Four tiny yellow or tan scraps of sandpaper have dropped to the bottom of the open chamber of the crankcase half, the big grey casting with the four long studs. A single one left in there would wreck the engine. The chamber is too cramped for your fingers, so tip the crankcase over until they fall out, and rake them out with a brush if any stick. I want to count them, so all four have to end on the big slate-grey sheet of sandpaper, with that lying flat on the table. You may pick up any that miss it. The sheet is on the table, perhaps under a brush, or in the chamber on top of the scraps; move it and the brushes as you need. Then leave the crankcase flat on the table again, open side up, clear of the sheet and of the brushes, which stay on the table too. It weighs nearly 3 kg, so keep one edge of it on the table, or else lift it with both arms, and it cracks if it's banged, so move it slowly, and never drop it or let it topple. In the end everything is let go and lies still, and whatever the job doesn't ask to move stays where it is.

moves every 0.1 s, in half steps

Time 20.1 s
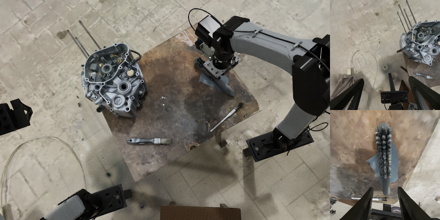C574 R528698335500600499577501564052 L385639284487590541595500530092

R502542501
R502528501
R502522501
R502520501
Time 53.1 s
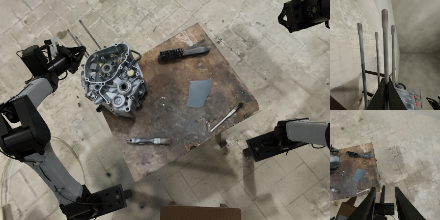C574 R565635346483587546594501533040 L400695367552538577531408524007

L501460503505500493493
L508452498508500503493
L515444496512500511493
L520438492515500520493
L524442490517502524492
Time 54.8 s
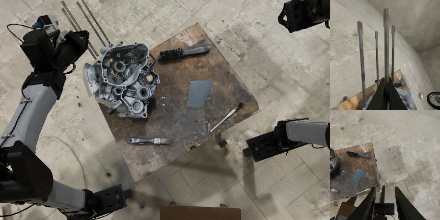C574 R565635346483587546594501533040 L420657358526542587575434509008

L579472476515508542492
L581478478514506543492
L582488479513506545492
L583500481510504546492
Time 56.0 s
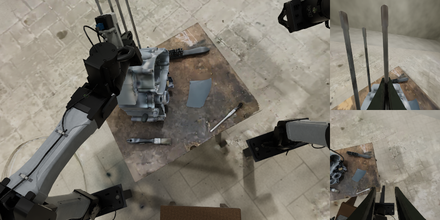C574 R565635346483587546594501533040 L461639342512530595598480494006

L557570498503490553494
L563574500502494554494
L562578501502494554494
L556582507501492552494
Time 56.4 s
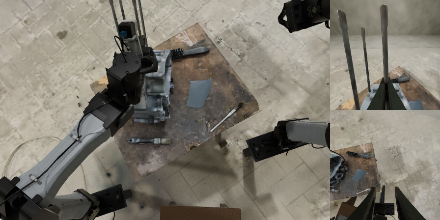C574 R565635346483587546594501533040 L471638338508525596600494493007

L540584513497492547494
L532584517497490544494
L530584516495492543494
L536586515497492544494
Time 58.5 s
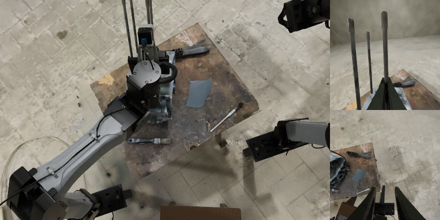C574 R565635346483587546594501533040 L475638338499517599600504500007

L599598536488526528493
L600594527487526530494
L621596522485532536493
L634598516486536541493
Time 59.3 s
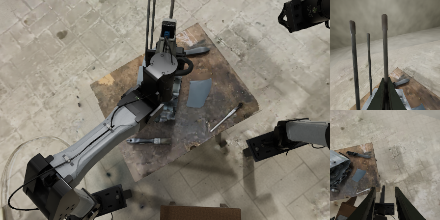C574 R565635346483587546594501533040 L488640342509521597599513488007

L600602506490526539494
L608604501492524543494
L597604503492522540494
L602606499494520544494
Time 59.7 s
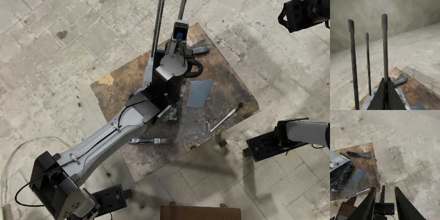C574 R565635346483587546594501533040 L493640341511521597597518486007

L605610499494518547494
L595610502494518544494
L599612500496518545494
L602616497496518548494
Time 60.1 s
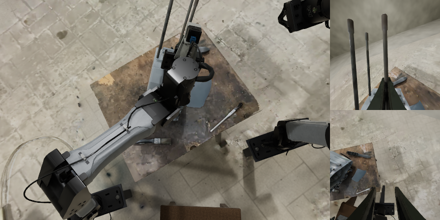C574 R565635346483587546594501533040 L499641339510520598596526485007

L594614501496516545494
L596618498494516547494
L584616501493516542494
L592618497496514545494
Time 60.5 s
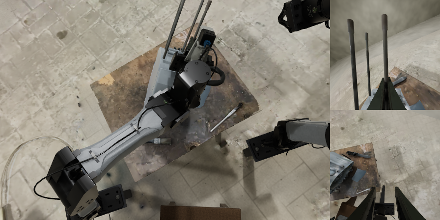C574 R565635346483587546594501533040 L505642338509519598593533485007

L582618500493514542494
L590622496494514547494
L579618498493514542494
L588624495496514545494
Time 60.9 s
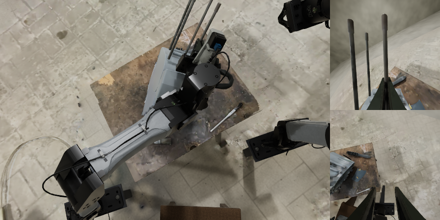C574 R565635346483587546594501533040 L509643337508518598591538485007

L579622498495514543494
L587626494494512547494
L577624497495512543494
L569620499493512539494
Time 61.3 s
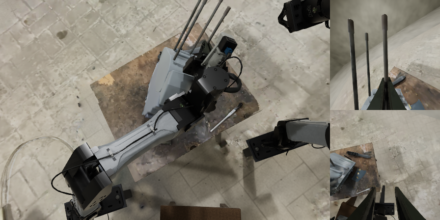C574 R565635346483587546594501533040 L513644336508517598589544485007

L570624497495512540494
L575628496495510543494
L573628496495510543494
L571628495493510542494
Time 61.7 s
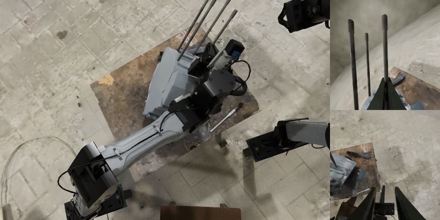C574 R565635346483587546594501533040 L517646335508516598586548485007

L565626496495510540494
L565628496495508540494
L563626497493508539494
L561626496493508539494
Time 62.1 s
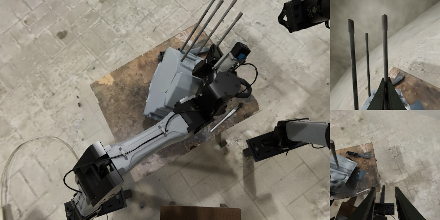C574 R565635346483587546594501533040 L519647335507516598584552486007

L561626496495508540494
L561628496495508540494
L561628496495508540494
L556624497494508537494
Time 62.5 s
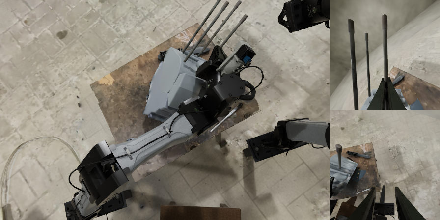C574 R565635346483587546594501533040 L522648334507515599582555486007

L550622498494508534494
L546620500492508533494
L546620500492506533494
L546620500492506533494
L544620499493508532494
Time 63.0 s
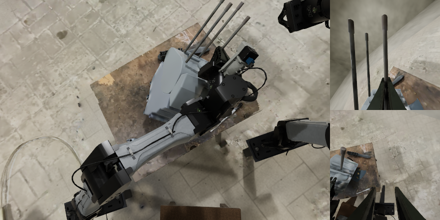C574 R565635346483587546594501533040 L523649334507515599581557486007

L538616502491506530494
L529612503491506528494
L518604505490504522494
L509598508489502519494
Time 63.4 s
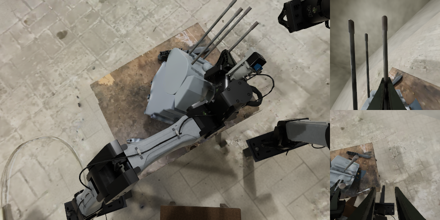C574 R565635346483587546594501533040 L527651333509514599578561484007

L502592511489500517494
L499588512488498514494
L497586512488498514494
L491582513489496512493
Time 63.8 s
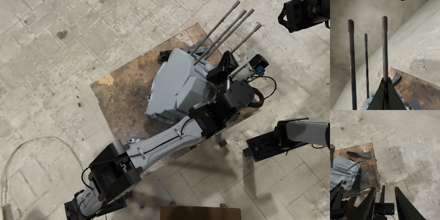C574 R565635346483587546594501533040 L529652332511514598576562483007

L488580514489496512493
L488580514489496512493
L470562519493498500493
L451544522495500487493
L437524522492500483493
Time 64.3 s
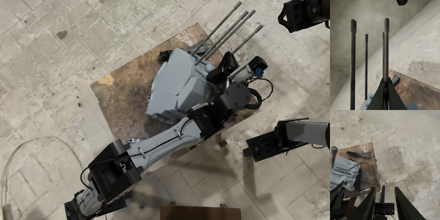C574 R565635346483587546594501533040 L530653332516512598578559480008

L417502523487496484493
L403488528485490483493
L402482527484490484493
L399484528485490483493
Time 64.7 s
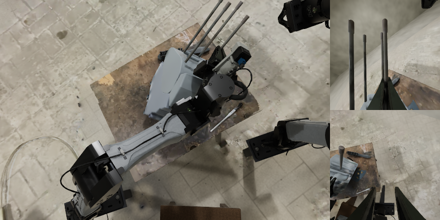C574 R565635346483587546594501533040 L521648334520516597584547475007

L396486528486490481493
L393492529486490481493
L396500528485492483493
L403506526486496485493
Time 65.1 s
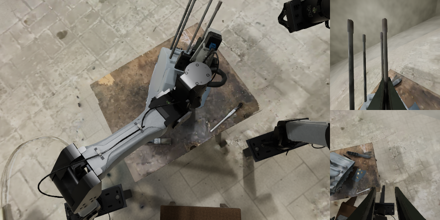C574 R565635346483587546594501533040 L508643339519517597593529477007

L407512523486498485493
L413520521486500488493
L420524518487500491493
L428528516487502494493
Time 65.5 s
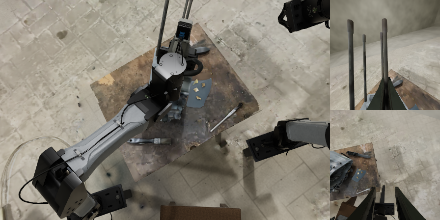C574 R565635346483587546594501533040 L496641343520518596597512477007

L434530515488502497493
L436528512488504497493
L436524512489504498493
L436520509489504498493
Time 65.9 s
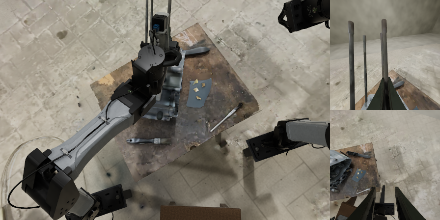C574 R565635346483587546594501533040 L486641347521520596598499479007

L438516506489504498493
L432510507489506495493
L428506506490506490494
L406506513488500482494
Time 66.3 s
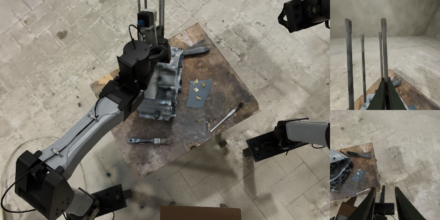C574 R565635346483587546594501533040 L483641348528522593596490474007

L380508523487492477493
L393510519489488485493
L391516518489486485493
L389520517488486482493
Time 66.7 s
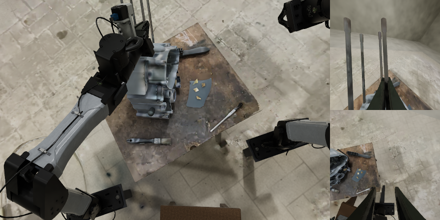C574 R565635346483587546594501533040 L470641352532522592592471475007

L401520510489486488493
L396526511489484485493
L391530510488486482493
L406528506489486488493
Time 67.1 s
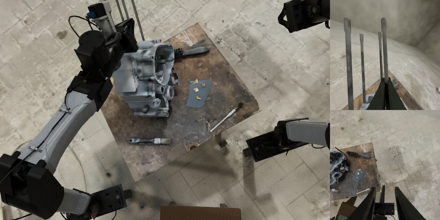C574 R565635346483587546594501533040 L461641355532521592588458479007

L402534506488486482493
L400538504487486479493
L416536503489488485493
L414542502488488482493
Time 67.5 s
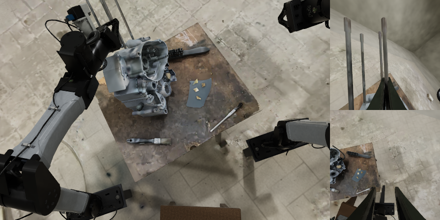C574 R565635346483587546594501533040 L447644358531521593581443486007

L410544504487488479493
L427542501489490485493
L423548503487490479493
L417554504489490478493
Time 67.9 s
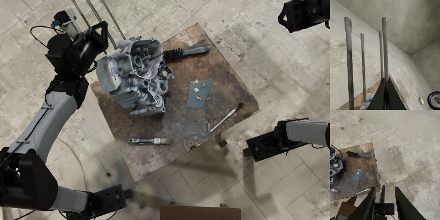C574 R565635346483587546594501533040 L438647358531521593574433491007

L433548503490492483493
L433554503489492480493
L426556503490492479493
L423564503488492475493
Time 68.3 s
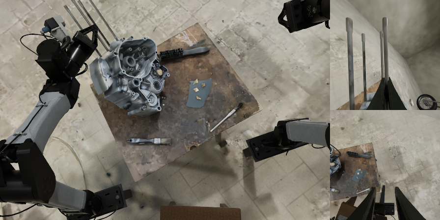C574 R565635346483587546594501533040 L427654360532518593561421494007

L422570505486492474493
L430570503488492475493
L441566501491494474493
L452558499491496474494
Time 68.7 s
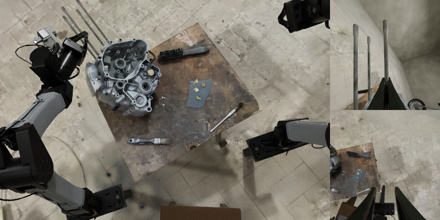C574 R565635346483587546594501533040 L415665362531517593549413500007

L466548496491500474494
L473540496493500478494
L477538494494502481494
L480534494494500481494
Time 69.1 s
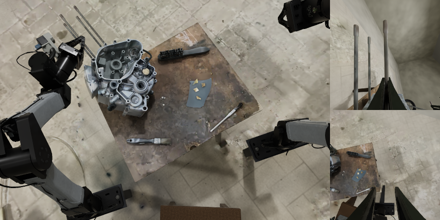C574 R565635346483587546594501533040 L409672363533516593537407503007

L483532493494500484494
L485530494494500484494
L485530494494500484494
L487530494494500484494
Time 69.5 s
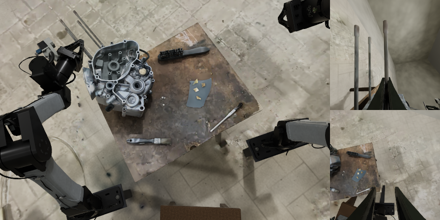C574 R565635346483587546594501533040 L406677363534514593529404504007

L487528494494500484494
L492526494496502485494
L493524495496502485494
L495520497496502485493
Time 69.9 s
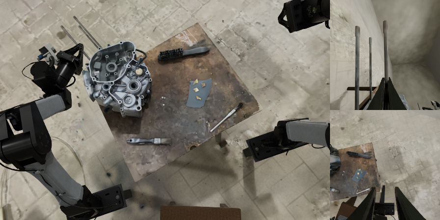C574 R565635346483587546594501533040 L402684363534514593521403507007

L498516496497504486493
L499510497499504487493
L503506499499506487493
L504504501499506487493
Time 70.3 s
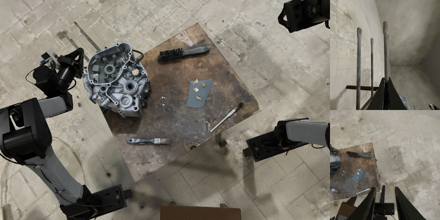C574 R565635346483587546594501533040 L400691363532515593514402511007

L506500502502508487493
L508494503505508486493
L509488504506510487493
L507490505505510489493
